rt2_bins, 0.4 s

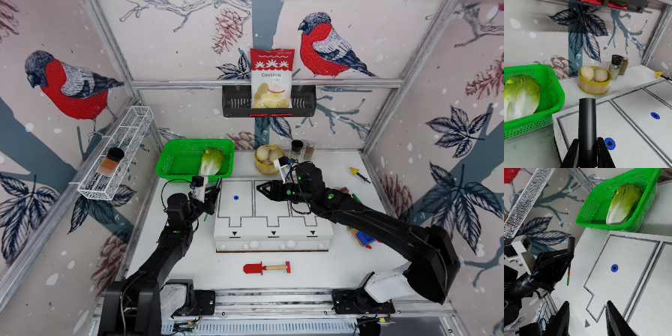R 313 36 263, 42 82 -39, 46 -56 -69, 34. L 345 215 209, 84 -51 -19, -49 -86 13, 15. Camera -113 78 878, 65 -1 -76, -1 -100 0

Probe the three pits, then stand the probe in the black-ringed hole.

0 132 138 121 125 130 130 161 117 73 146 120 97 94 255
